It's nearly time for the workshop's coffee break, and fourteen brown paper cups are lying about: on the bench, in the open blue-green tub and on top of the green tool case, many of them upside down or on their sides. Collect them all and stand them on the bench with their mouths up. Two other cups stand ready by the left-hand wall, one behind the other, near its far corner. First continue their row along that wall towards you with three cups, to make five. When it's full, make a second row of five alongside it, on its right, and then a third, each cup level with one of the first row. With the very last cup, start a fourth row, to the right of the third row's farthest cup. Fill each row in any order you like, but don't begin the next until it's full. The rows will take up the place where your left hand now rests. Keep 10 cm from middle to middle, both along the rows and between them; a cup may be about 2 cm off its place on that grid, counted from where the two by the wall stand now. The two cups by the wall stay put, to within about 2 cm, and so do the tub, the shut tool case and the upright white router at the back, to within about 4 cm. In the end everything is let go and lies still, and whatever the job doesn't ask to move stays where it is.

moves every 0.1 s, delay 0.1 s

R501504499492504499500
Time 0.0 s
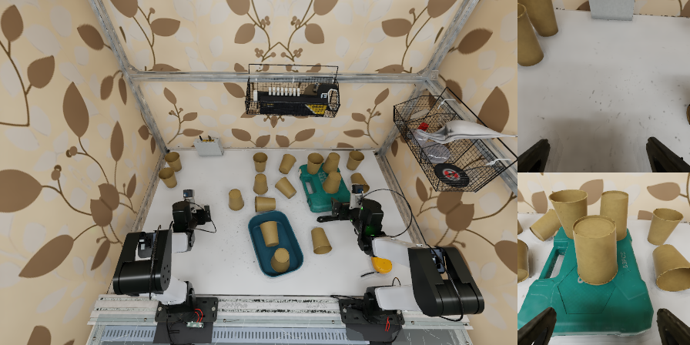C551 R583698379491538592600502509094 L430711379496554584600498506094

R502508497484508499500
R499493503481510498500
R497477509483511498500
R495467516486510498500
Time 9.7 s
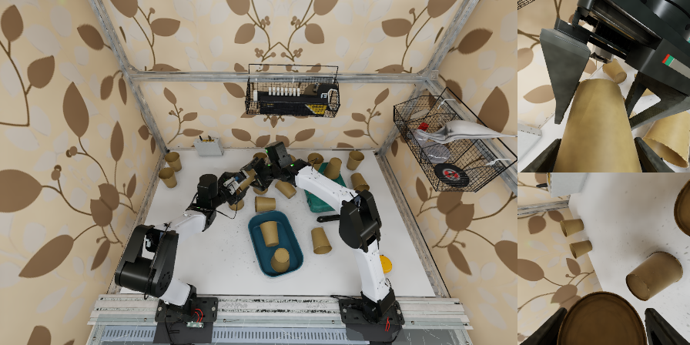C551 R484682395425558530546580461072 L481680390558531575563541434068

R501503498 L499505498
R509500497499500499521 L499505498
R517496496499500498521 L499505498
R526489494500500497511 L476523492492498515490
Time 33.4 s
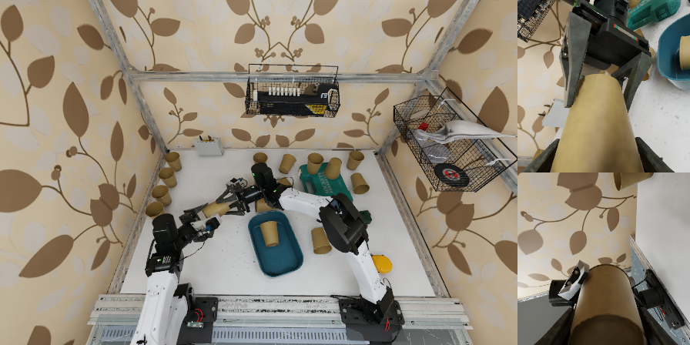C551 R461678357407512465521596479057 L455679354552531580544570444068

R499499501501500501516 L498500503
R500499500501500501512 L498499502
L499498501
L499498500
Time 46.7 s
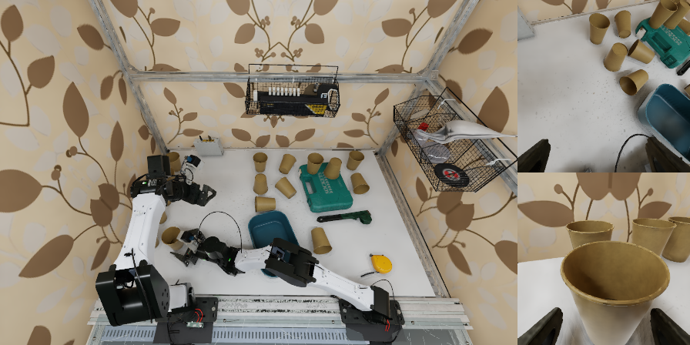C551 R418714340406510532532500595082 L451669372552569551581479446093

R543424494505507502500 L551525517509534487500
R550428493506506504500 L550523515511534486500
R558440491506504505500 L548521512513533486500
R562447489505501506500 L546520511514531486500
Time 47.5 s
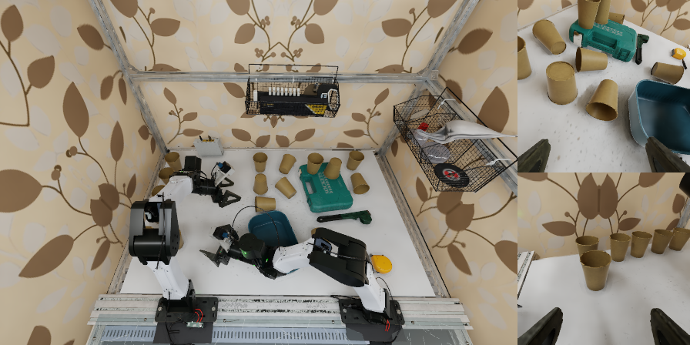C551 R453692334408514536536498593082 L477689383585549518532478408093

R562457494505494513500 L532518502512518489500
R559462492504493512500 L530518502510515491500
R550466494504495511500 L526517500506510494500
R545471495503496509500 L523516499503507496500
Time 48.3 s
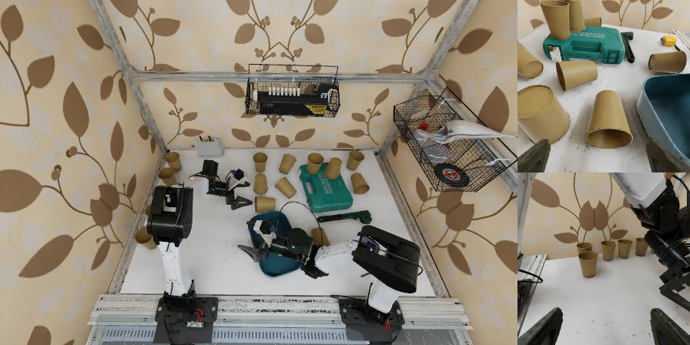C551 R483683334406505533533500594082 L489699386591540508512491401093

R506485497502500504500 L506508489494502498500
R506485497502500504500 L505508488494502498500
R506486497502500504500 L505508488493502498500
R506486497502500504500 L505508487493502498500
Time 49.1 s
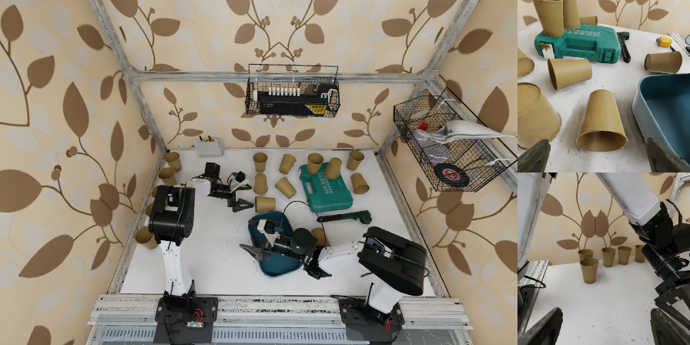C551 R485679334405500533533500595082 L490701384592539505510487401093

hold
hold
hold
hold
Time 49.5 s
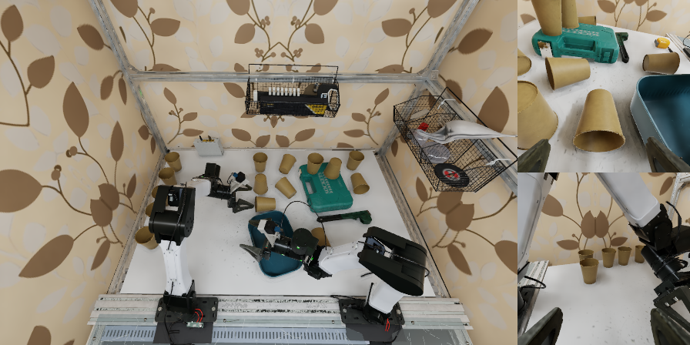C551 R485679333405500533533500595082 L490701383592538504510486401093

L507508505503499500500
L514516510505497500500
L521529508504498501500
L525537506503498502500
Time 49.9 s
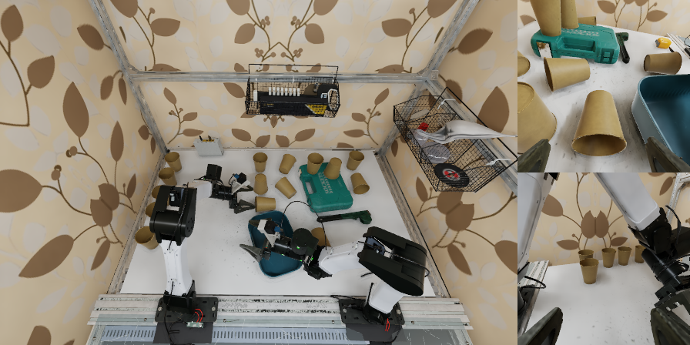C551 R485679333405500533533500595082 L493703383593537504510487401093

L521537506502497502500
L517532505502497503500
R500505504496504497500 L510522507503497503485
R500510508492507494500 L506515507503497503485
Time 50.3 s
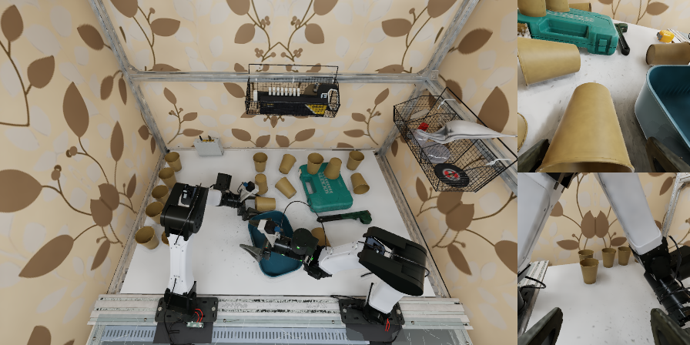C551 R485679333405500533533500595082 L500714381593537501508483402091

R502512513488511492500 L502510507503497502472
R502512516485513492500 L500508507503497503480
R502510518483515491506 L499507507503497503489
R503508520482517491506 L499507506502497503493
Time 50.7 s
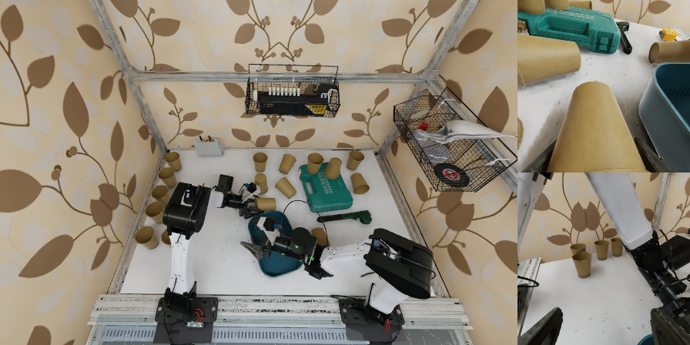C551 R486681336408507539539505592082 L501716381593537502508484402067

R505508522481519490509 L498496505501497503493
R507510523480520488506 L497486505500498503493
R510512524480522486500 L496476501500499503490
R512513525479523485500 L494467499500500504490
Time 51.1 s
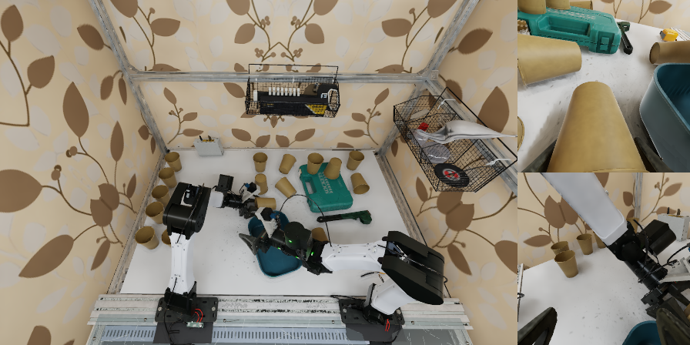C551 R487680343417521553556517581093 L501716381593538502509483402067

R515513526480523484500 L480464500504500507490
R517513527480524483500 L466465502507500510490
R520513529481524481500 L449472500506499515490
R522515531481524480500 L438478496503499520490
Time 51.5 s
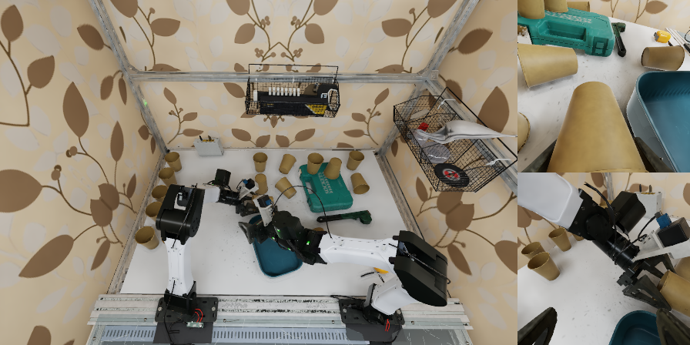C551 R488678350432538563573522565093 L496708380591542501509482402067

R525521536482525478500 L430483494500500526490
R527528537481525475500 L426486492498502530490
R526530539482524474500 L419486492496504536490
R525527540484524475500 L414487491494505541490
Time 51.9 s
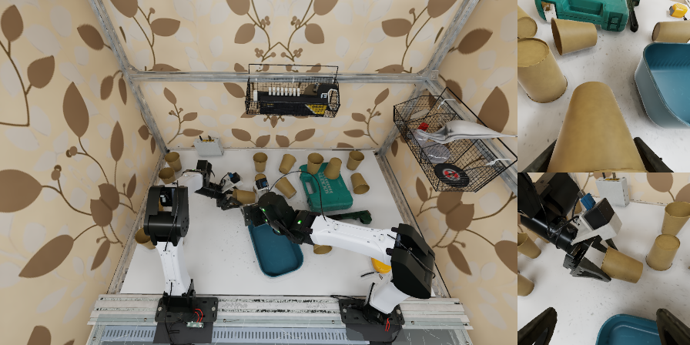C551 R491677362453555569587520544093 L476703384579561505516487402067

R524525542486523476500 L411488493493507547490
R523525543488523477500 L408492492490508550490
R520524545491521480500 L408497493489508553490
R518524546493521483500 L408497493489508555490
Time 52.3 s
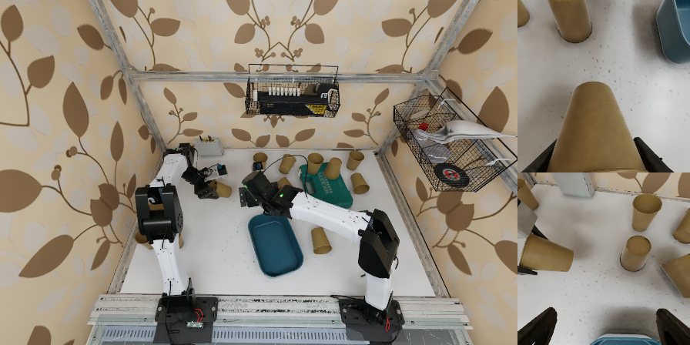C551 R493679378477568569597509523093 L451697389548588506517497402067

R517524544496518487500 L414495495490509554490
R515523543498516491500 L419491498492509552490
R515524537499513493500 L431493498493508545490
R512524535501511495500 L442494498495507539490
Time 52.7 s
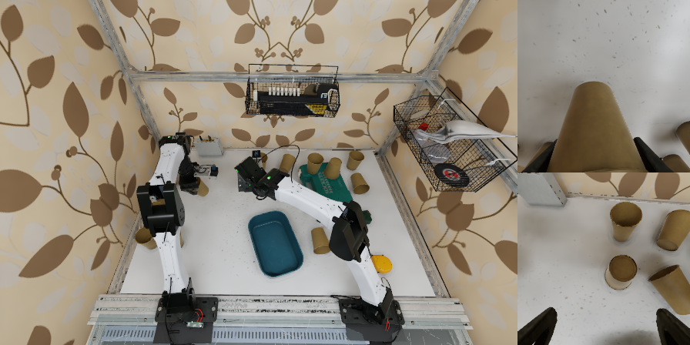C551 R494682394492570571600504508093 L429695393502600502511502401067

R512525527500508496500 L456497497496504527490
R511525522499505496500 L468499499498501518490
R510522516499504497500 L479502498498500511490
R508518512499503497500 L485505497497500507490
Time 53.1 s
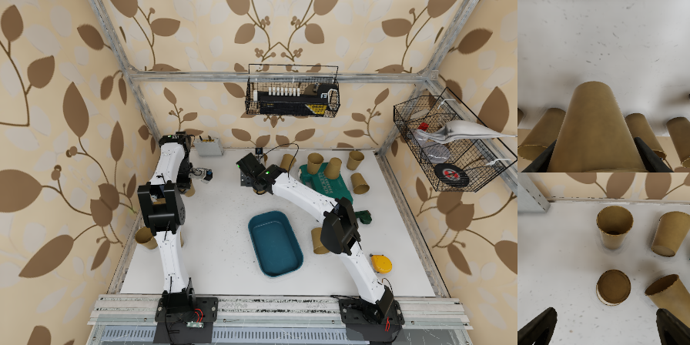C551 R497688402497570571600503501093 L419695393479598501507502400067

R505514508500502497500 L489505496497500505490
R502514504499501497500 L490504496497500504490
R502514503499501497500 L491503496498500504490
R502515502498501496500 L491502496498500504490
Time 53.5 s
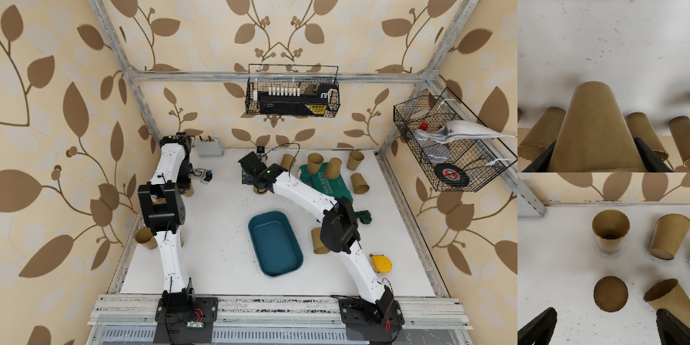C551 R498688404498570572600504500093 L418696394478597500507502400067

R503515502498501496500 L491501496498500504490
R503515502498501496500 L491499497498500504490
R503513501498501496500 L492499497498500503490
R504506501499501497500 L494499497
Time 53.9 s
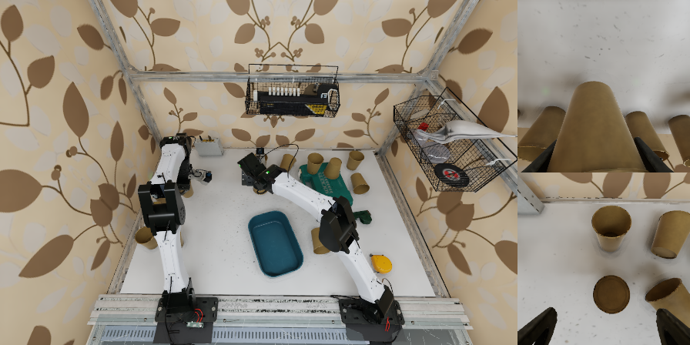C551 R497691404499570571600502500093 L417696393476597500507501400067

R504500501 L496499498
R504496500 L499499498
R503497500
R502499499
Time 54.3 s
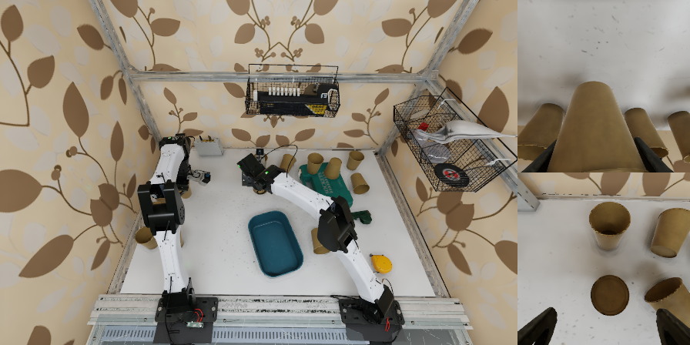C551 R498692404500571571600501499093 L415697392474597498507500400067

L501498501
L501498501
hold
hold
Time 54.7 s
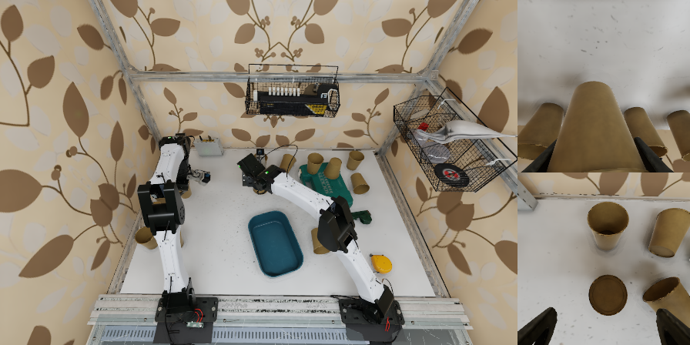C551 R498692404501571571600500499093 L415696392474597498507500400067

hold
R498510506501499501500 L502510501497505502490
R497522512502499502500 L504520502493510504490
R498536516 L504531503492511505490
R499546519 L503538504492510505490
R498547517499499501500 L503534502494507504490
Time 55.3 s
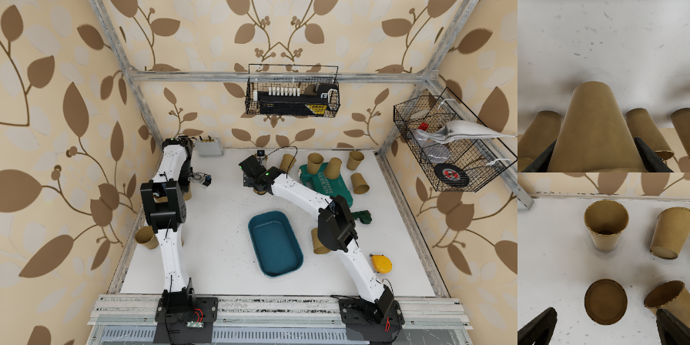C551 R500697407501570571600500498093 L415701393472596494501494400067

R496543514 L501527501497504503490
R494531509499498502474 L501518499498502502490
R493521506499498503474 L501512499
R493513503500498503467 L502508499499501501517
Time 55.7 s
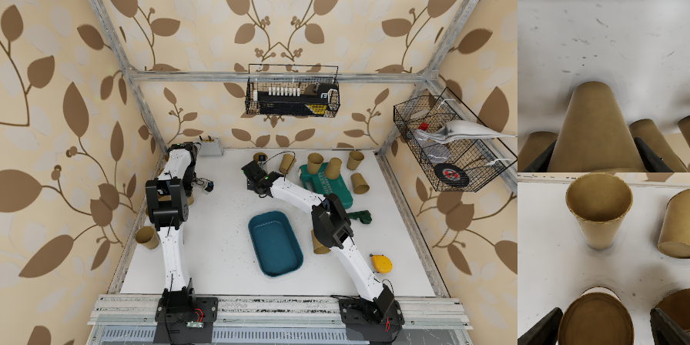C551 R501708411503571571600498498075 L416708392469595491498490401067

R494512502499498502480 L502508499499501501517
R494512501499499502490 L502507498499502501513
R495512500499499502492 L502507498
R495512500499499502492 L502507498
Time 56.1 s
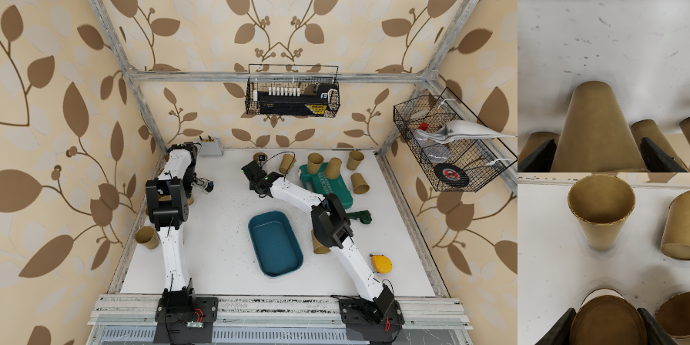C551 R501708411503570571600498498057 L416709393469595491498490401083

R495512501499499502492 L502505499
R498501497497499500490 L504493494497499500500
R500490493496499499490 L505482489495498499500
R499477493497500500490 L509470491496495497500
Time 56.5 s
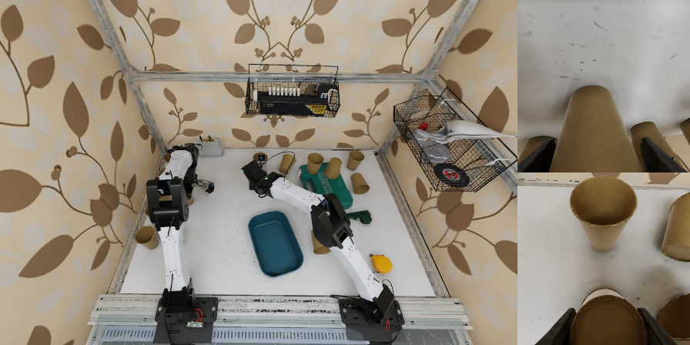C551 R500708411502570571600499498057 L416710392469594491497489401083

R499464494499501501490 L511462494498493496500
R495458497504503505490 L516462497504484491500
R493458497507506509490 L520466495507477486500
R493459496510507512490 L526473494509468480500
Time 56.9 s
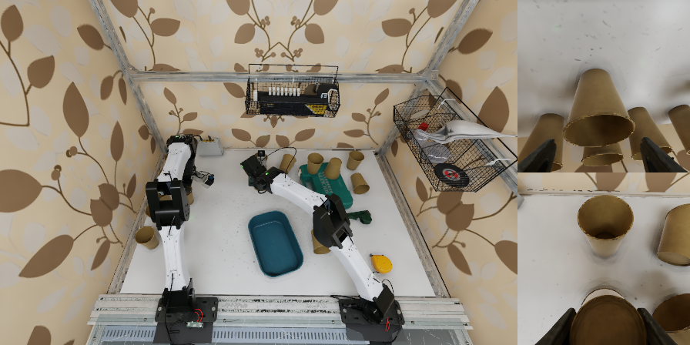C551 R499702412501570571600501498057 L418698394471596492503492400083

R491451496513509516490 L530474496511462477500
R490443497516510520490 L533473498511456473506
R489434499520511524490 L534468500511452471506
R490431499522511526490 L537463501509449469509
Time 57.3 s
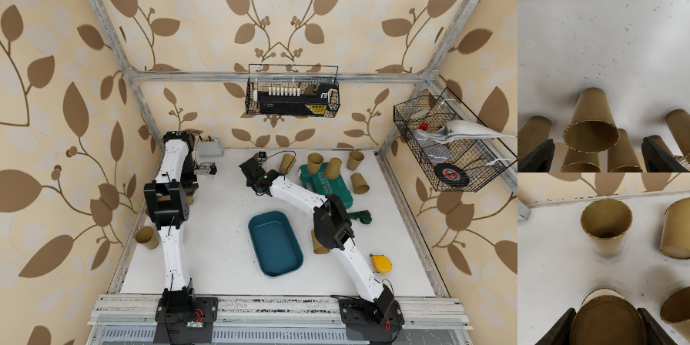C551 R497700410499566575599510492057 L426695393492599493534496406086

R490433498523511528490 L540459502507447467506
R489435496524510530490 L543456502502447464500
R489436494524510531490 L544455502498447462500
R489436492524509532490 L544455502493449460500
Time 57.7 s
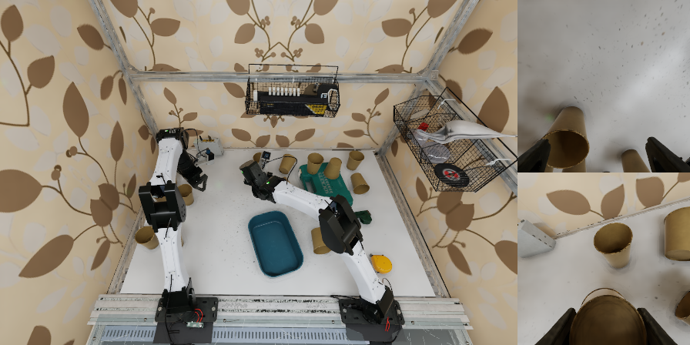C551 R496692409495555583595528487056 L434690394517599498568487428093

R489434491525509534490 L545454502489451458500
R491435489525508534490 L544452501484454457500
R493436488525507535490 L543452501480457456500
R494438487524506534490 L540453503476460456500
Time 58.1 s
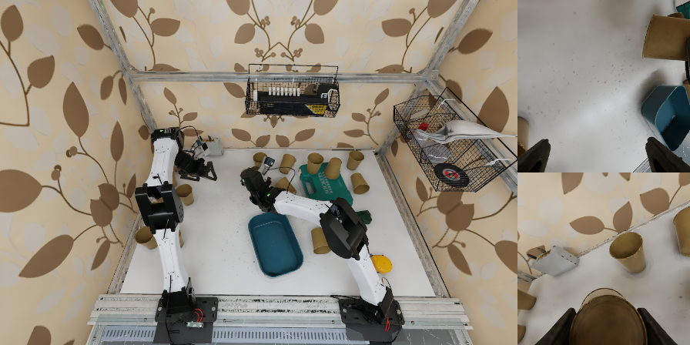C551 R492687406489536593584553489056 L447683395552585504583451474093

R495439487524505534490 L538454503473463456500
R496441486523504532490 L535455504470466457500
R497443485522503531490 L532458506468470459500
R498448485519502528490 L528460508470474462500
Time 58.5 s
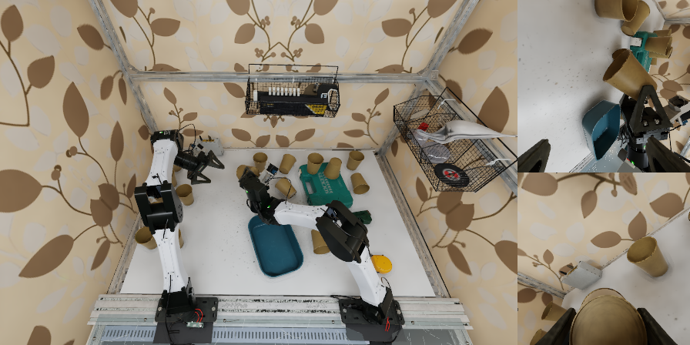C551 R490682402486517598569572497056 L457676395577564506562424519093

R498454485517501526490 L526465509471478465500
R498463486513500521490 L523474509475483471500
R497472488510500517490 L520476509480486476500
R497479490507500511490 L520479507489492484500
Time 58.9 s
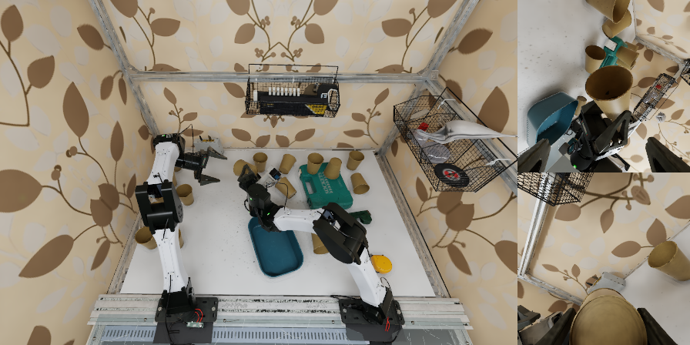C551 R489674399485501599554584507056 L463672397589544509533423554093

R497485491504499507490 L519481504496495490500
R497491493502499504490 L515477502502498493500
R498494494501499503490 L512477499503499495500
R498493495501499503490 L508476499505499495500
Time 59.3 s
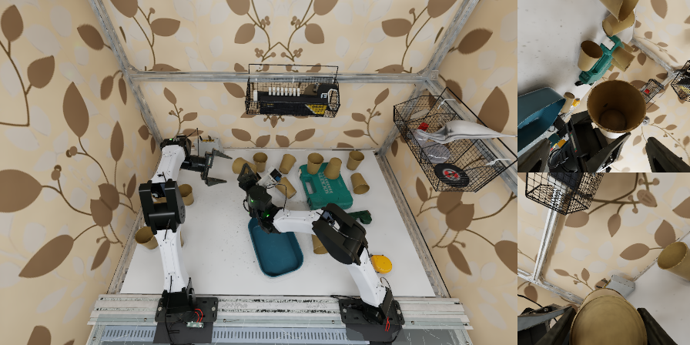C551 R488672398486496599549586511056 L468674398591540508526427563093

R498493495501499503490 L505477498504499495500
R498494495 L504476498504499495500
R498494495 L503475498505500495500
R498493496 L503475498505500495500
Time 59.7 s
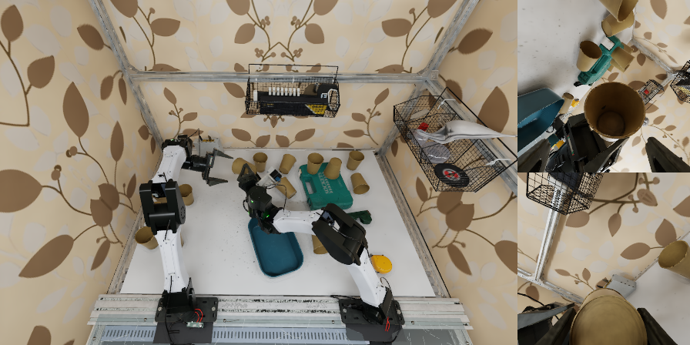C551 R488672398485496599548587511056 L469674398591540509525427564093

R500493498 L503475498505500495500
R501493499 L503477498505500496500
R502494500 L502483499504500497500
R502494500 L501491500
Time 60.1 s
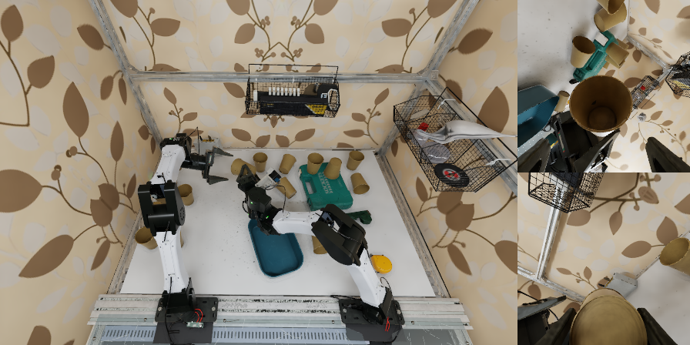C551 R487672397485496599547587511056 L469669398593536510523425562093

R502494500
R502494500 L499502502
R501494500 L499503502
R501495500 L499503502
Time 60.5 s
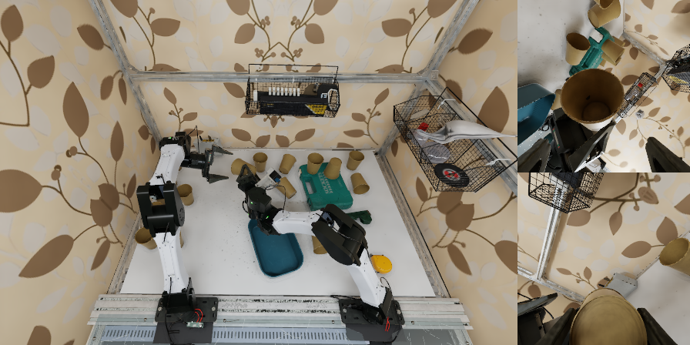C551 R487671397485495599547587511056 L470667398593535511522423560093

R501496500 L499503501
R501498501 L499504501
L499504501
L499504501
